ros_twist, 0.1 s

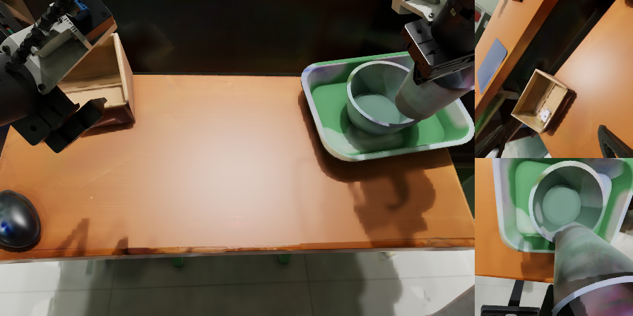R 365 -281 205, 11 -10 -99, 26 -96 13, 5. L 327 175 263, 76 -15 -64, -58 -61 -54, 92. Camera 59 -2 562, 45 -4 -89, -3 -100 3

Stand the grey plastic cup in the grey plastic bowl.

right_twist: {linear: {x: 0.089, y: 0.018, z: -0.020}, angular: {x: -0.02, y: -0.06, z: 0.12}}
right_gripper: {position: 0.000}
left_twist: {linear: {x: 0.000, y: 0.000, z: 0.000}, angular: {x: 0.00, y: 0.00, z: 0.00}}
left_gripper: {position: 0.093}
